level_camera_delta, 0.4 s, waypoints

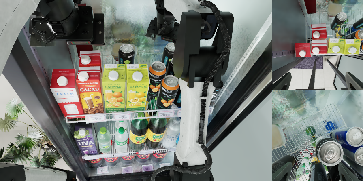R 144 467 622, 19 91 36, 92 -4 -38, 83. L -123 284 360, -4 87 50, 100 -1 9, 94. Camera 654, 5 79 62, 100 -6 0

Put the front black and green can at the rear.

R350493477510463502501 L500500500500500500500
